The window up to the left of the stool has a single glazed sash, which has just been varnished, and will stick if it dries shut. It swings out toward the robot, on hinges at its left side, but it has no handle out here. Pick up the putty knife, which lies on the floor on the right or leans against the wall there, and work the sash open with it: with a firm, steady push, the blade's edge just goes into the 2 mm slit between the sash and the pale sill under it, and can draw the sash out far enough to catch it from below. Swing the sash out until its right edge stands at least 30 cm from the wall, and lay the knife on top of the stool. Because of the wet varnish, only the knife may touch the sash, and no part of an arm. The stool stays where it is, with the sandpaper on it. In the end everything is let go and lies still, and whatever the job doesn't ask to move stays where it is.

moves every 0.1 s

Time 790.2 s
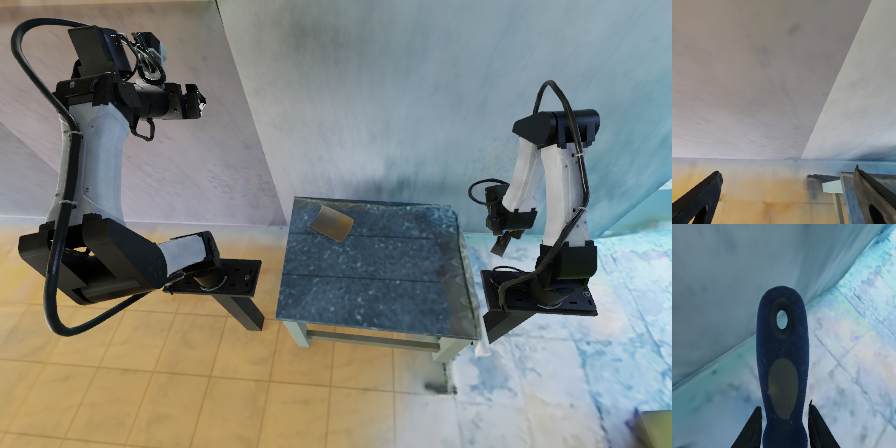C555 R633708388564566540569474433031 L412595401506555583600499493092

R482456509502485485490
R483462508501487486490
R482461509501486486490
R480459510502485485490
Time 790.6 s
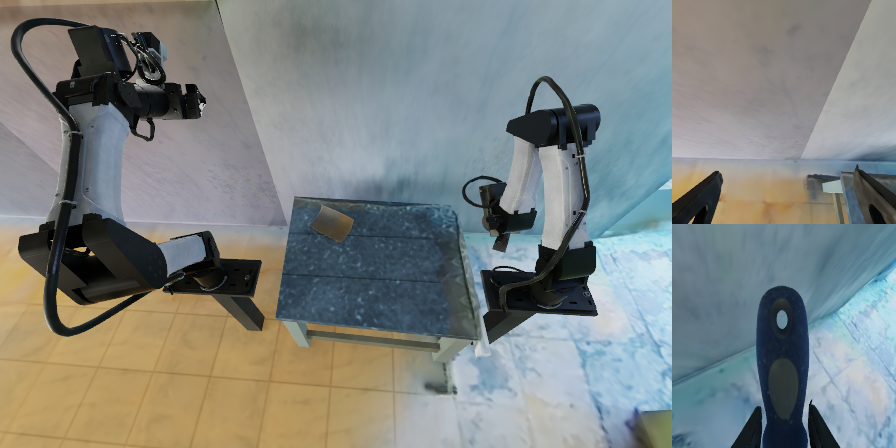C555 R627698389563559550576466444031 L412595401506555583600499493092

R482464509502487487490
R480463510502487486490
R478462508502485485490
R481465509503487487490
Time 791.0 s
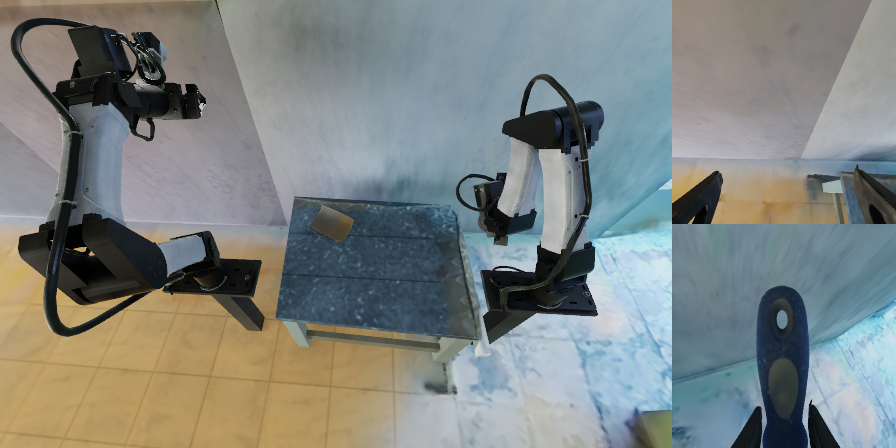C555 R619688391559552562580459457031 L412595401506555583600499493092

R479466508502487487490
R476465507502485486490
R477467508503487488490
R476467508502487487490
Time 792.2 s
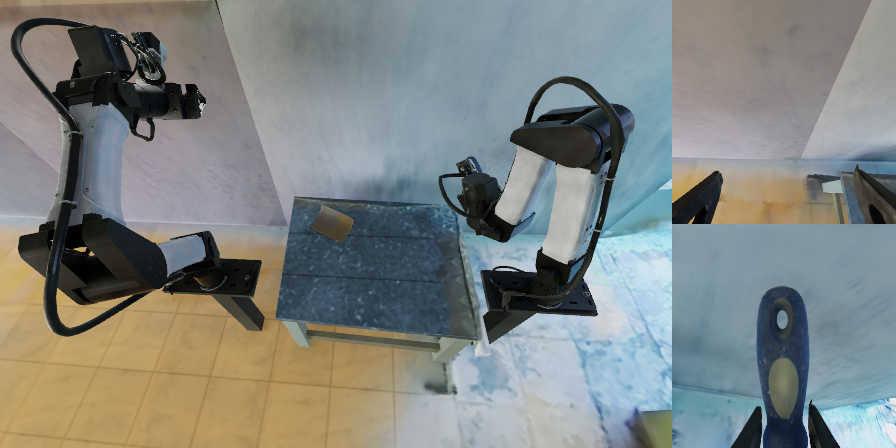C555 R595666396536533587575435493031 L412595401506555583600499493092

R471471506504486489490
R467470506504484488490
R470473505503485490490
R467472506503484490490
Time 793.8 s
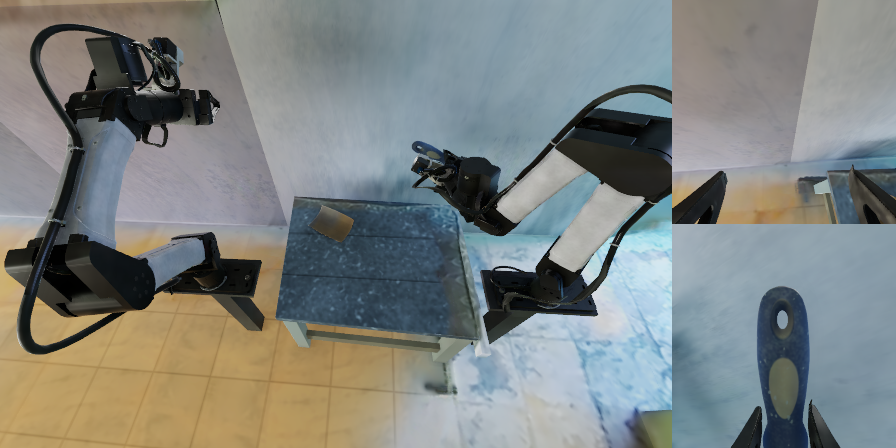C555 R562642399490516598537409519031 L422596399515552584599498483084

R461466501509483492490 L531509494504507497494
R462466501509483493490 L530509493504507497500
R461464500509483493490 L529510492504506497492
R460464499509482492490 L531511492504507497492
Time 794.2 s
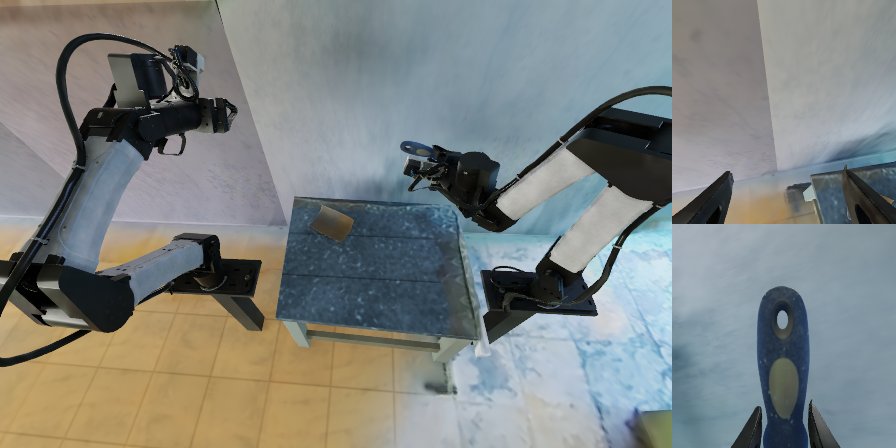C555 R555638399478515596525405520031 L434598397527546585596497471074

R461464498510482493490 L531512492503507497500
R461463497511482494490 L531512491503507496492
R460464495511481493490 L533512490504507496492
R461464495510482493490 L531513491504506497500
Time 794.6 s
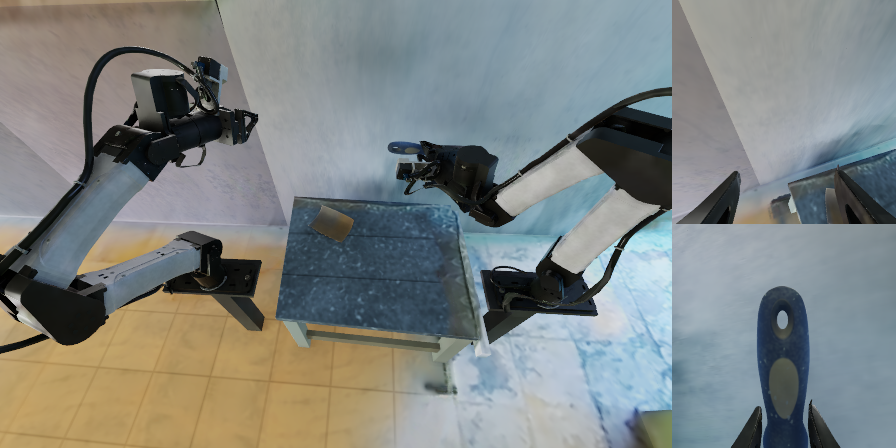C555 R547634399464513593512402518031 L447600393541538583590496457065

R462463494511482494490 L530513490504506497494
R463462493511482494490 L529512490504506497494
R464464492511482495490 L527512490503505497500
R471466493509486497490 L516509495502502499500
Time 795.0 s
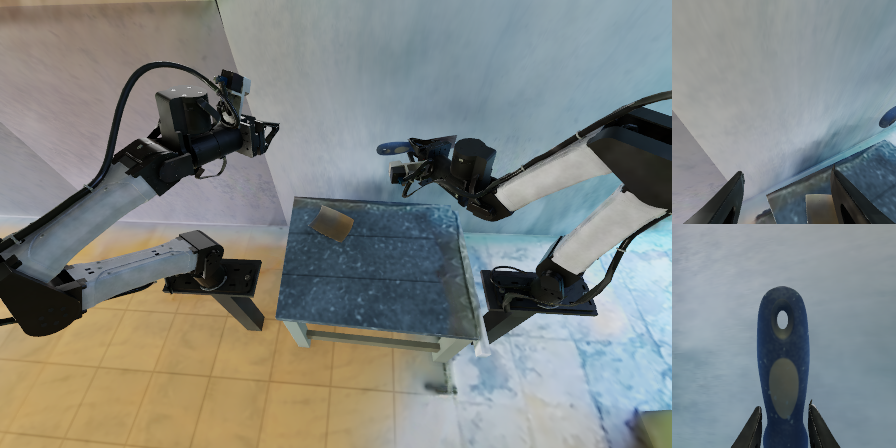C555 R539630397453513587501401515031 L459603389551532579585495447059

R473468493509487498490 L512508496501501499495
R476468494509488499490 L512507496502501499495
R476468494508489500490 L514508495502502499500
R478469494508490500490 L511509496501502500500
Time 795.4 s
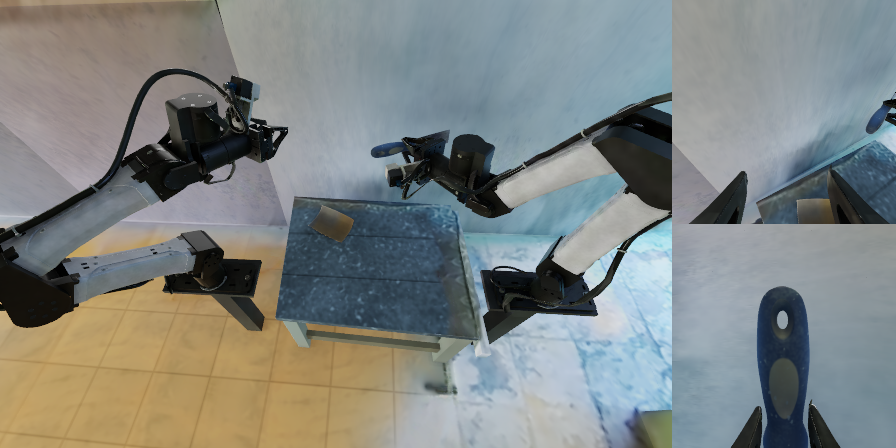C555 R535628396446513583494401512031 L464604387555529578582495444055

R480469495508491501490 L509508497
R482470495507492502490 L508508498500501500500
R483471495507492502490 L507507499
R483470495507493502490 L506508499501501500500
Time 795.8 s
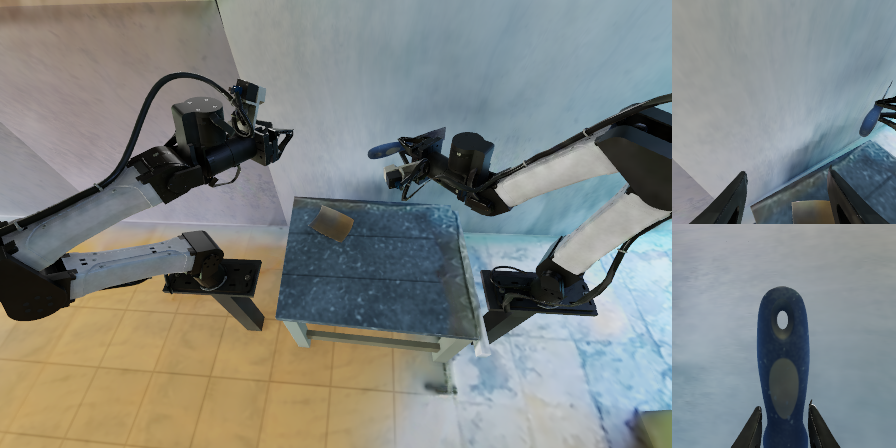C555 R533628395443513581491401510031 L467604386557527577581495442055

R483470496507493502490 L507507498
R484470496507493503490 L506508498
R486471497506494504490 L503506499
R487472497506495504490 L500506501
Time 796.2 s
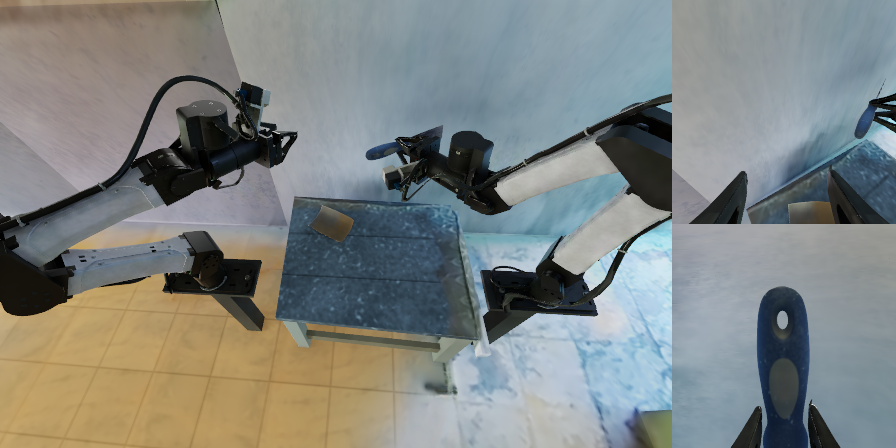C555 R532627395440513579489401509031 L468605385558527577580496440055

R488472498506496504490 L500505501
R489472498505497504490 L500505501
R489473498505497504490 L500505501
R492477498505497504490 L500504501
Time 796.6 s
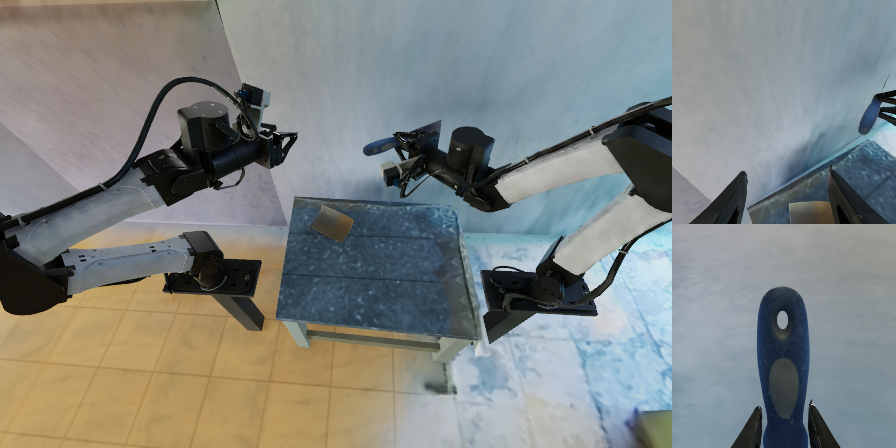C555 R530622395439510578492401506031 L468606385558527577581496441055

R495488498503498502490 L500502501
R497495499
R498496499
R500497500
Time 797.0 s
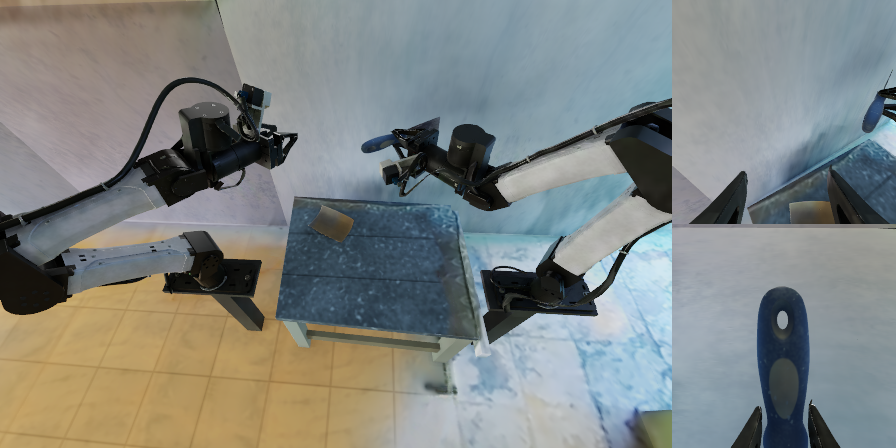C555 R529621394437508577492400504031 L468606385557527577581496441055

hold
R493495497502495497490 L514503493502504499500
R485491494504491494490 L527505485504508498500
R482490492505488493490 L530510483503509499500
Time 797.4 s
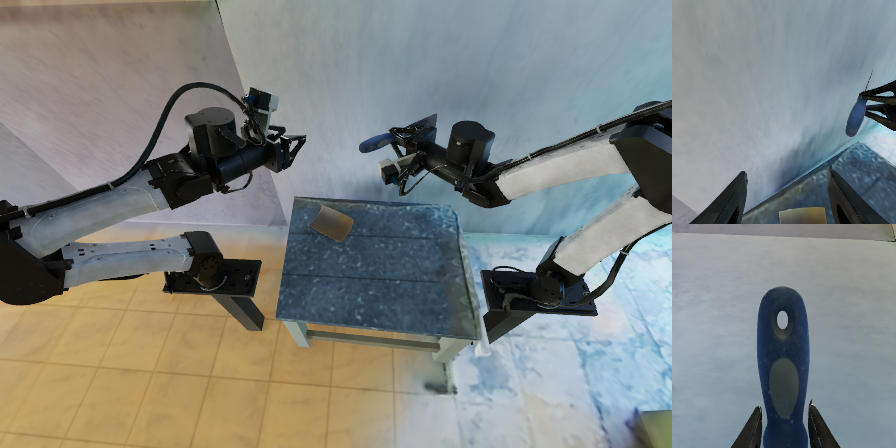C555 R526618394434508574489401501031 L475606382564523574576495436055

R480490489506486492490 L528511482503507500500
R480493488506485491490 L526508482504506500500
R481493488506486491490 L524507483504506500500
R487495491505490494490 L512505492503502501500
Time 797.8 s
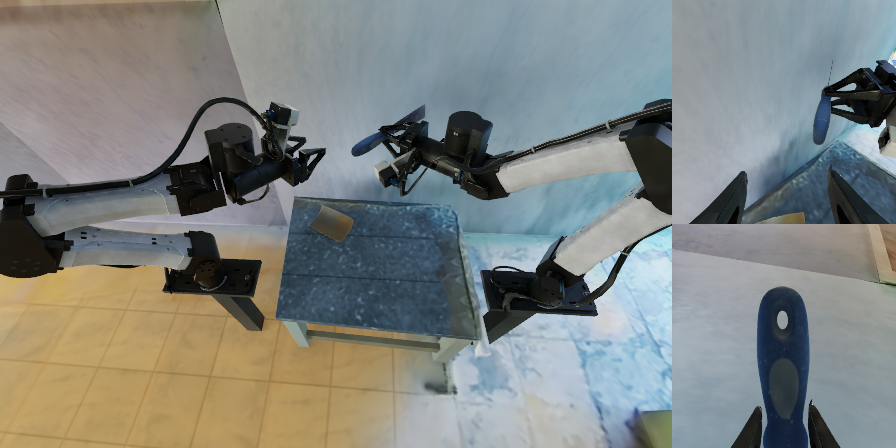C555 R521615391425509565482402494031 L485609376571519568570496429055

R489496492505491495490 L509505493503502501500
R490498493504492495490 L510504493503502501500
R491499493503492495490 L511502491504503501500
R492499494502493495490 L510503492503502502500
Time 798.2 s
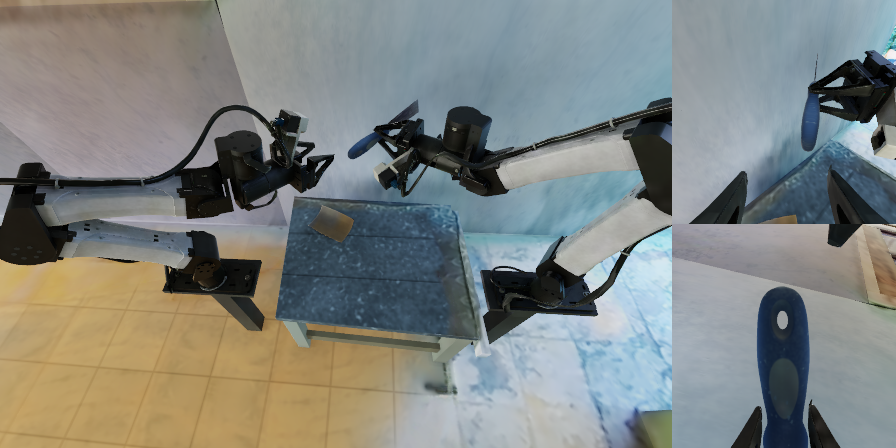C555 R518614389420510559479403488031 L489610373573518566567497426055

R493499495502494496490 L507503494503502502500
R494498496502495497490 L506502495503502502500
R495499496502496497490 L505502495503502502500
R496500496501496497490 L506502494503502502500
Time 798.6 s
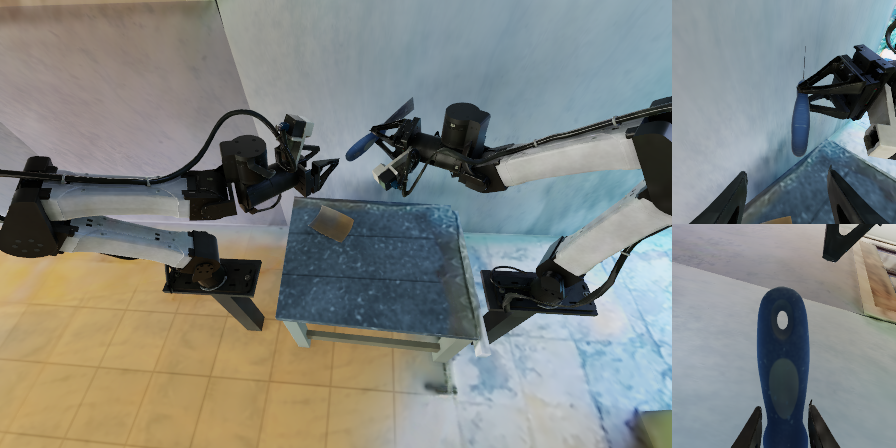C555 R516613388417511555477404485031 L491611371575517564566497425055

R496500496501496497490 L506502495503502501500
R497500497501497498490 L504501497503501502500
R498500498 L502502498503500502500
R499502499 L501500499503500502500
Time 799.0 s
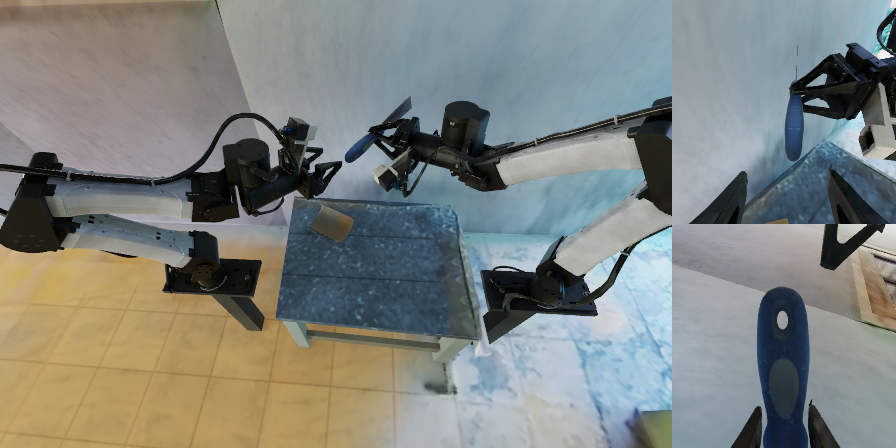C555 R515612387416511553476404483031 L493611370575516564565498424055

L500500500502500502500
hold
hold
hold
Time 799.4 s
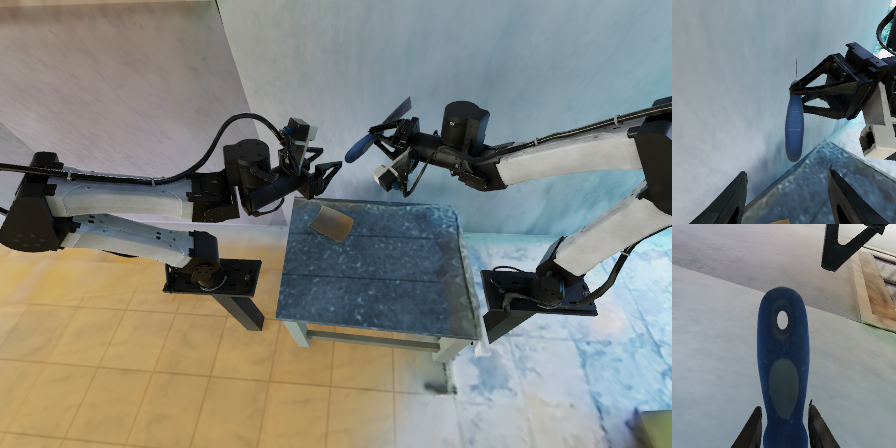C555 R515612387416512553476405483031 L493611370575516564565499424055

hold
hold
hold
hold
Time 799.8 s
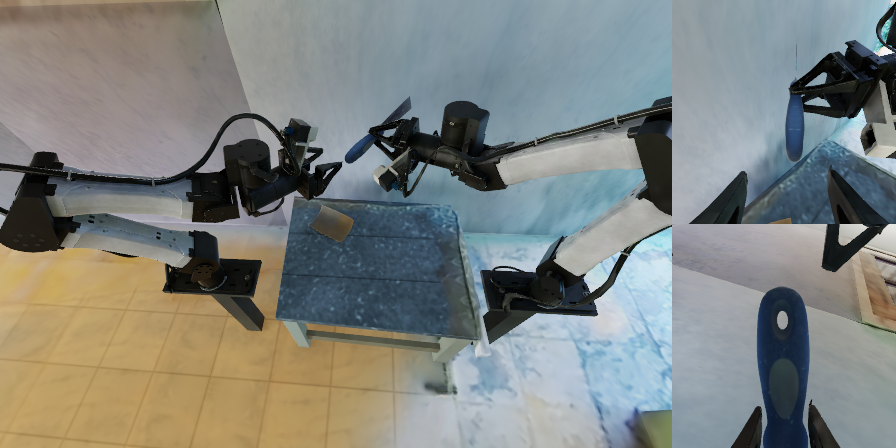C555 R515613387416512553476405483031 L493612370575516564565501424055

hold
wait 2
L510500507499501499495
L520502514499501498495
L529501519498501497494
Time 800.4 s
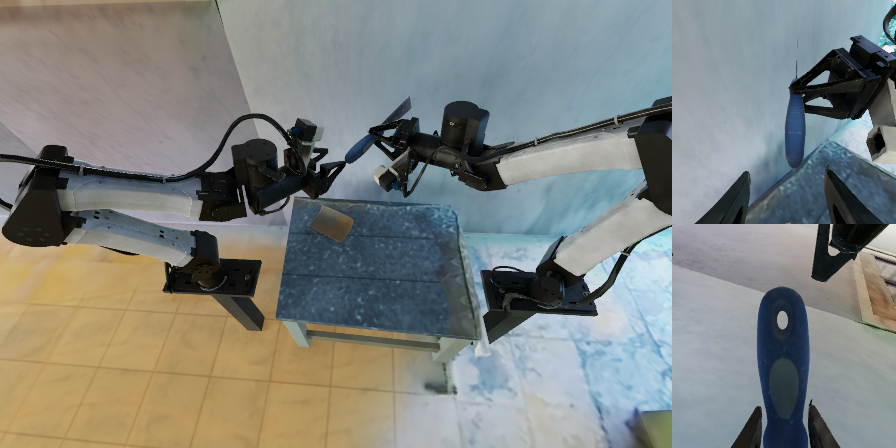C555 R515613387416512553476405483031 L496614373574517564565501424050

L530501519497502497500
L527495516498503495500
L523494513498503494500
L516493509498502495500
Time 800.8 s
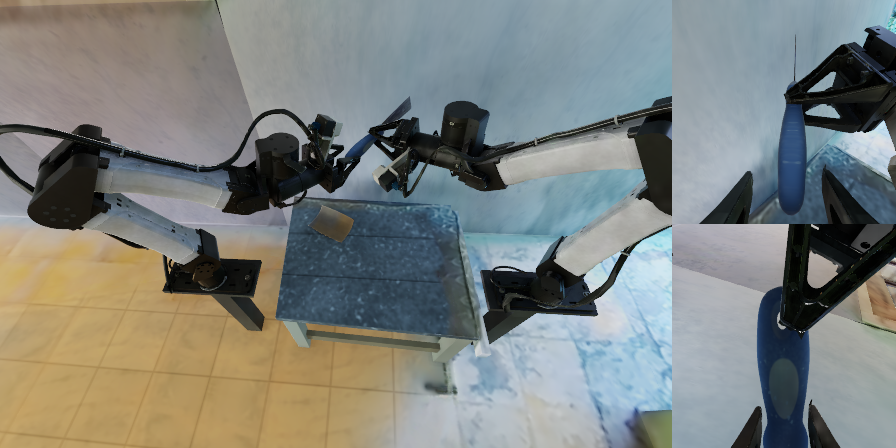C555 R515613387416512553476405483031 L504616378575518563565500424047

L513493508497502496500
L512491508498501495500
L513492508498501495500
L512494508498501495500
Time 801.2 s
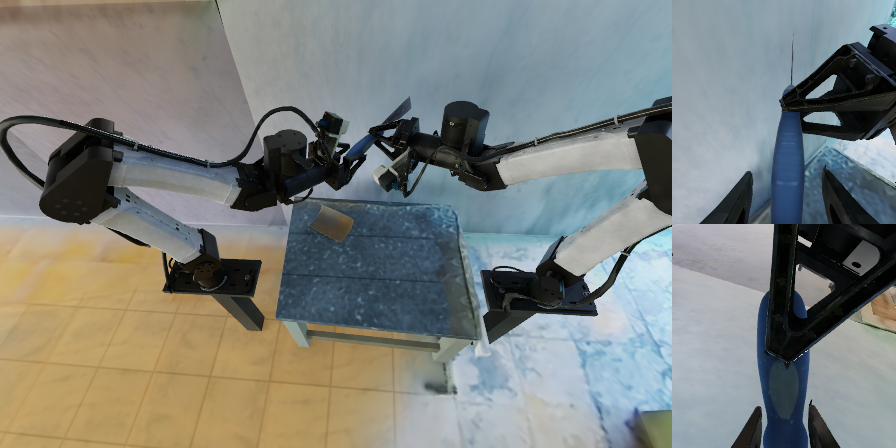C555 R515613387416512553476405483031 L507617380576519563564499423047

L511493508498501495500
L510492508498501495500
L510492508498501495500
L508492507498501495500
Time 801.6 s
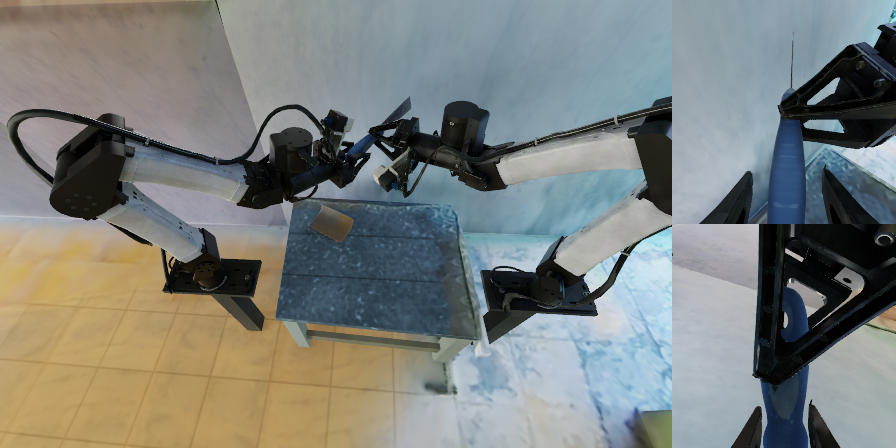C555 R515613387416512553476405483031 L509617381576519562564498423047

L506492505498501495495
L505492504499501495495
L504491504499500495500
L503492504499500496500
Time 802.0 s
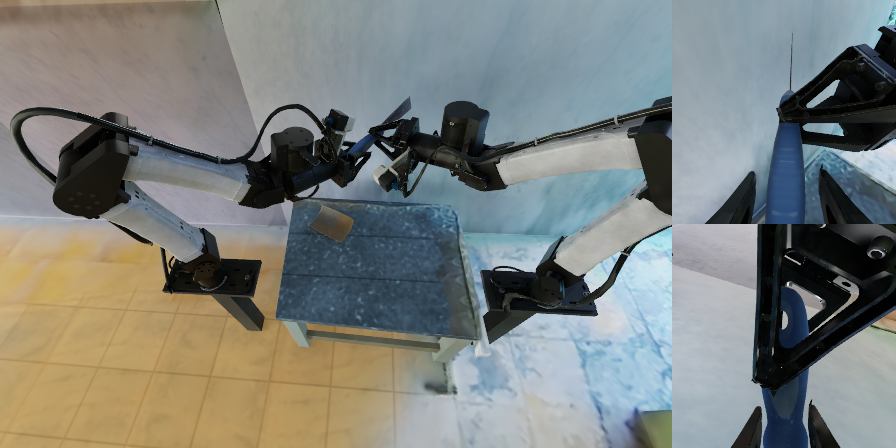C555 R515613387416512553476405483031 L510617382576518562563497423043

L503492504499500496500
L503493503499500497500
L502496501499500498494
L501499500499500499494
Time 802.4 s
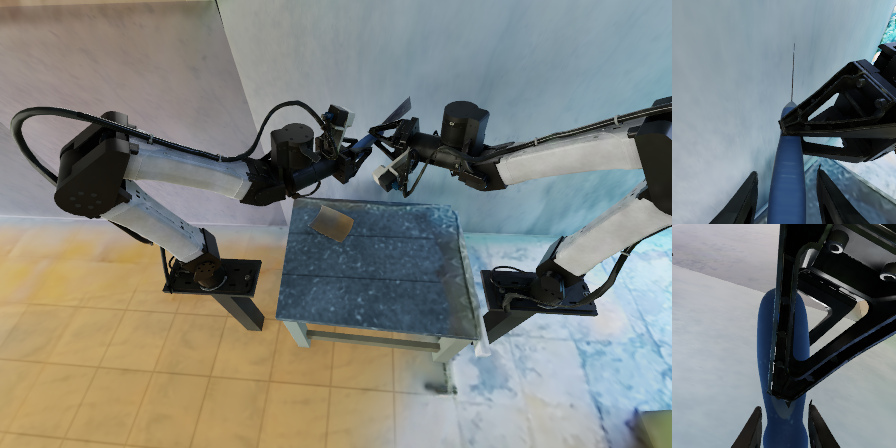C555 R515613387416512553476405483031 L511615382577516562563494423038

hold
hold
hold
hold
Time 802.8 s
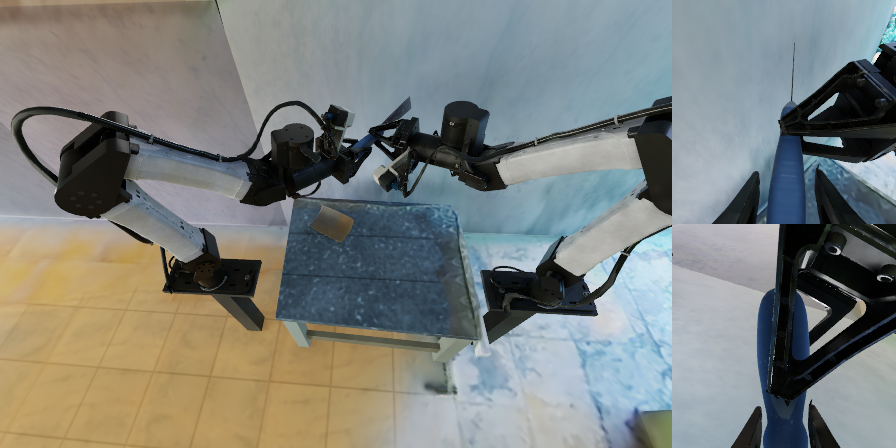C555 R515613387416512553476405483031 L511615382577517562563494423037

L500500500501500500463
L500500500501500500463
L500500500500500500478
L500500500500500500477
L500500500500500500477
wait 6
R500500500500500500515
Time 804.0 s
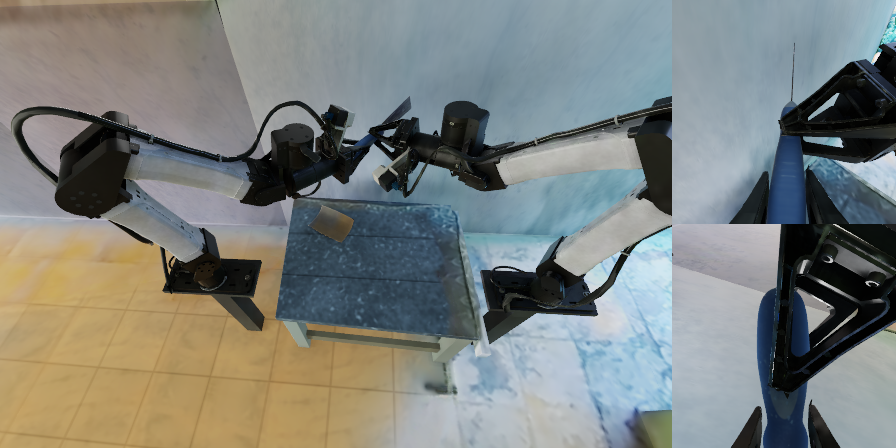C555 R515613387416512553476405483031 L511615382577517562563494423024

R500500500500500500515
R500500500500500500513
hold
L499498500
hold
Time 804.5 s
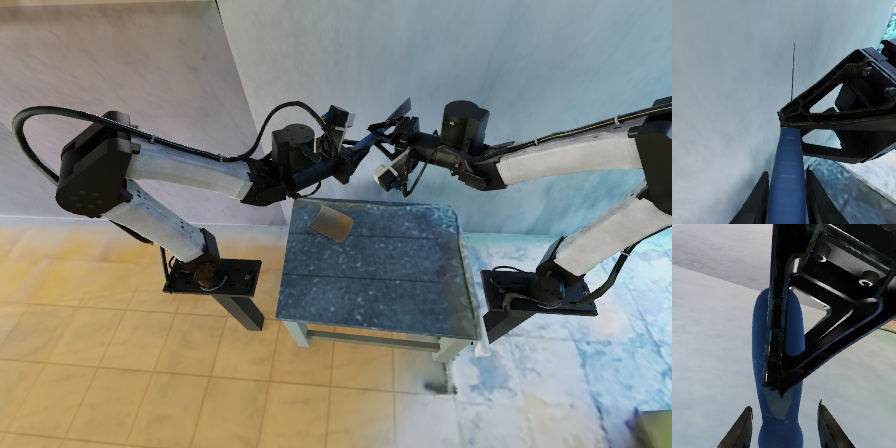C555 R515612387416512553476405483044 L511616382577517562563494423024

R500501500500500500514
R500501500500500500514
R500501500500500500507
hold
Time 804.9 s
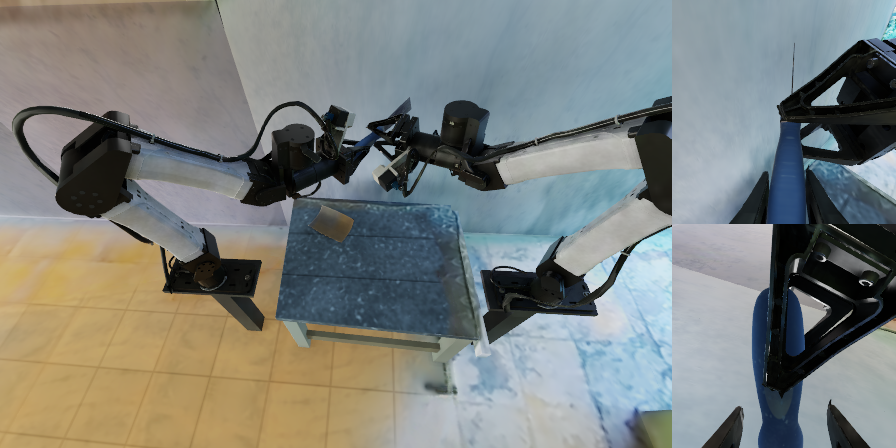C555 R515612387416512553476405483058 L511616382577517562563494423024

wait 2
R505501497
R510500494
R520499488
R529502483498501500500
R532506483494502500500 L493496503501500502490
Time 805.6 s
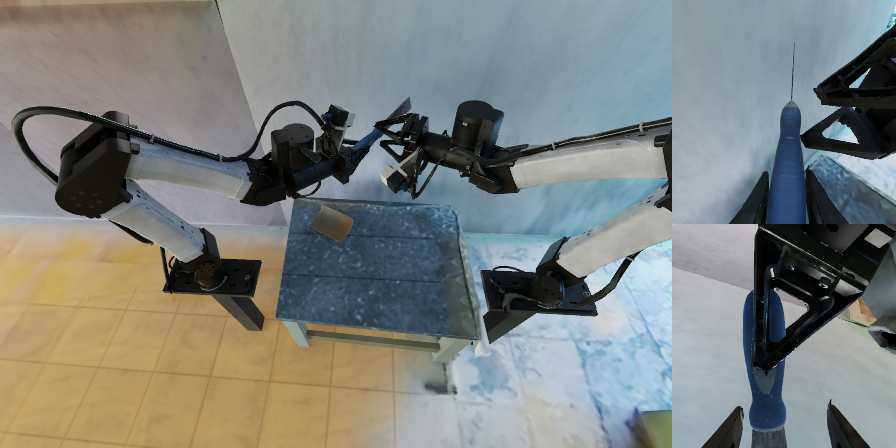C555 R519609382415509552478404481058 L511616383577517562563494423024

R534510489491504500500 L487494507502499504490
R531512498487506502500 L477489512505498507490
R528514503483507504500 L471485515507499509490
R521516505484507504500 L476486512507500508490
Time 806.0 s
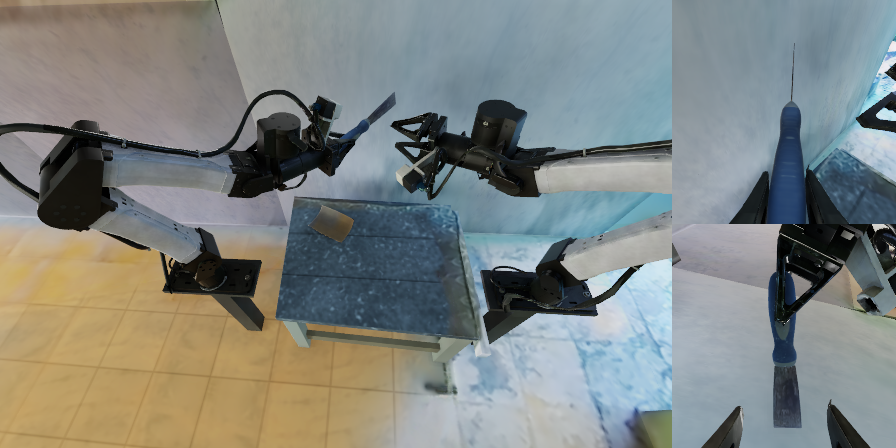C555 R527608381417511555480403490058 L502613387573521565567499425024

R518517506484507505500 L476484510508500508490
R517517507483508505500 L474484509508501510490
R518518509481509505500 L468481512509500511490
R519516510481510506500 L467475511510500511490
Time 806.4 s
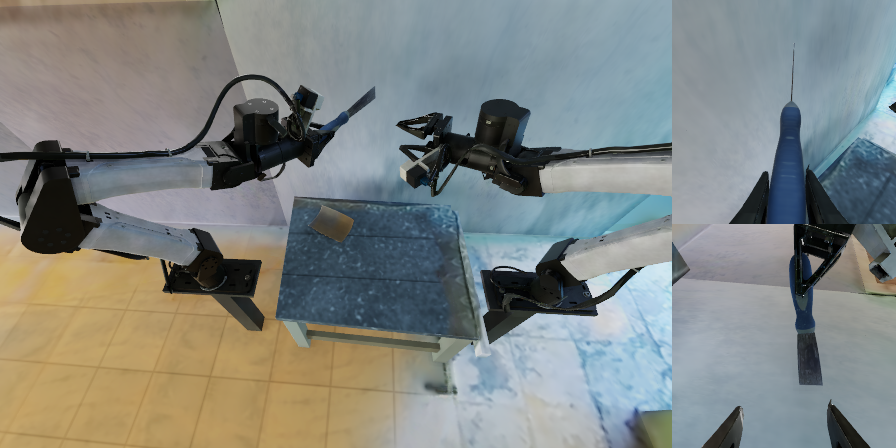C555 R530610382419515557485401505058 L490610391568526568568510428024

R519513511482511507500 L468475509510500511490
R519511512482511507500 L468477508510500511490
R516510510486510506500 L479483506508501508490
R517507511487510506500 L478484504508501509490
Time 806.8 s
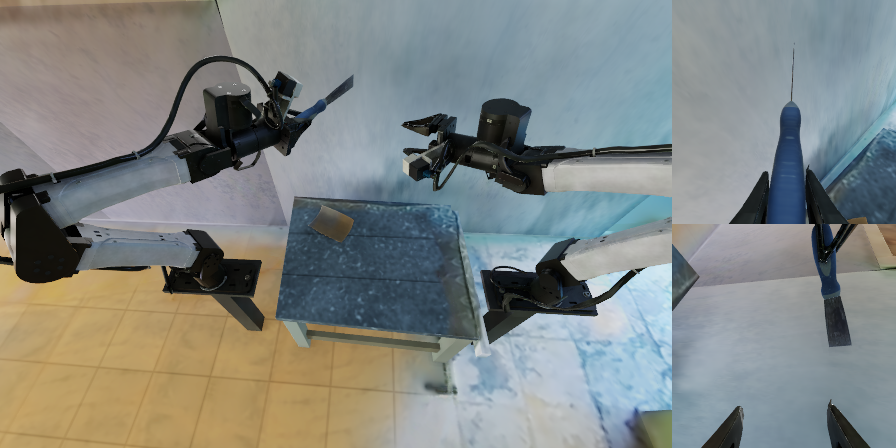C555 R532612384422520559491402520058 L478604394564528572569521431024

R518506511486511507500 L474485504507501511490
R519506513485512507500 L466481505508499512490
R516504511488510506500 L478480503508501509490
R516502511489511507500 L478481502508501509490
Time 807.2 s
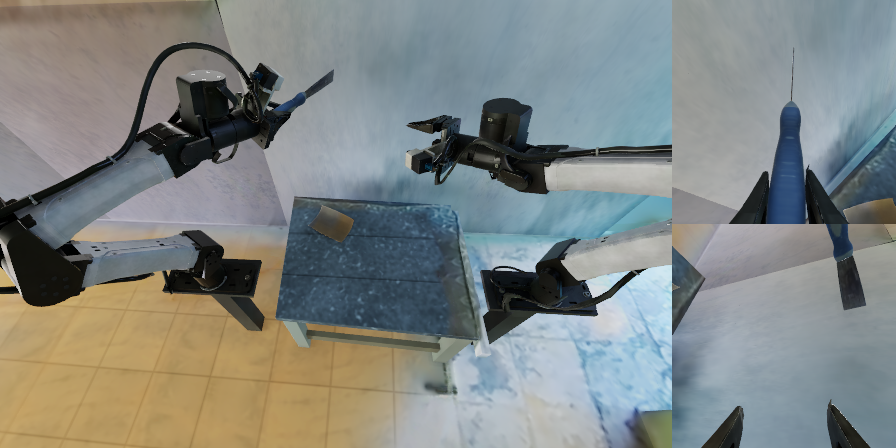C555 R535615385424524561497405532058 L467599396558530576569531435024

R517500512488512508500 L474484502507500511490
R519501513486513509500 L467482503508498513490
R516499512489511507500 L478482501507500510490
R516497512490511508500 L478482500507500510490
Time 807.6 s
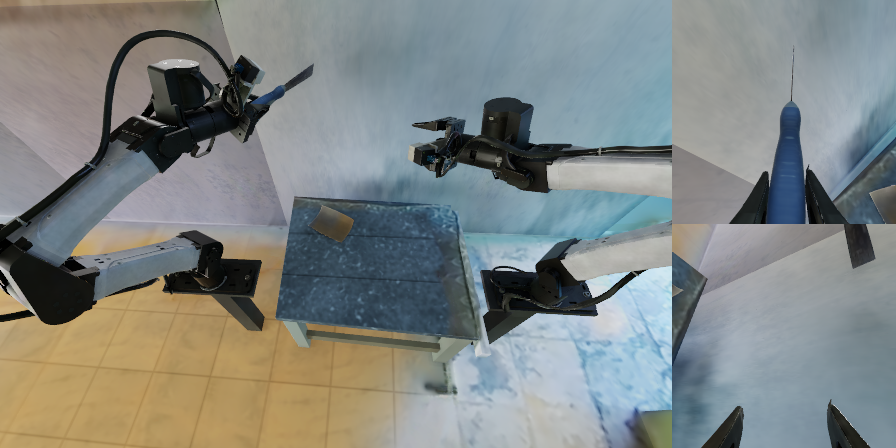C555 R538616387428527564504410543058 L456595396551532580569540440024

R517496512490512509500 L474484500506499512490
R519497513488513509500 L467481501507498513490
R516497511490511507500 L478482500507500510490
R516496511490512508500 L479482499506500511490
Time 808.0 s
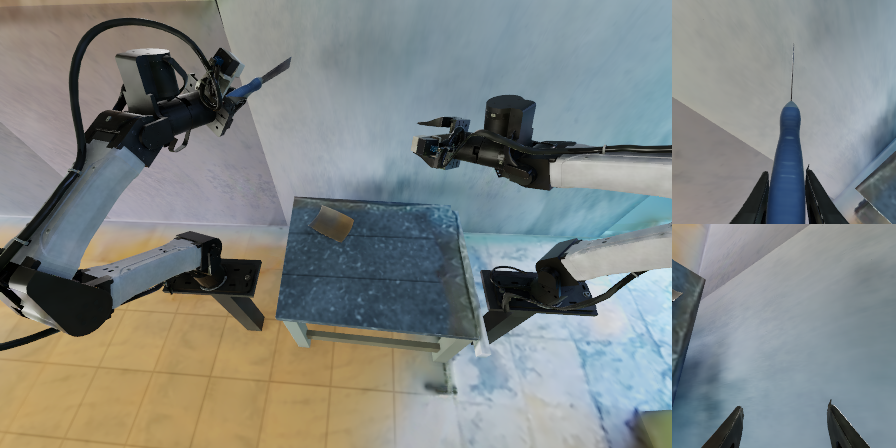C555 R541617389431530566513415552058 L445590396543533584568550446024

R517497511490512509500 L475483498505499512490
R519497512489514510500 L468479499506497514490
R517497510491512508500 L479483499506500511490
R517497510491512508500 L481483499505500511490
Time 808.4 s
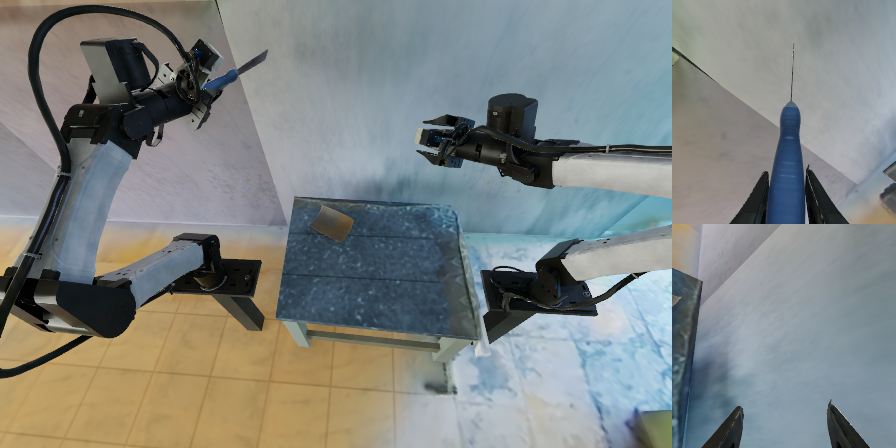C555 R544618390434532568522422558058 L434584395533533588565559453024

R518497511490513509500 L477483498504499512490
R520497511489514510500 L469479500505496514490
R517496510491512508500 L481485501504499511490
R517496509491512509500 L482487503503500512490
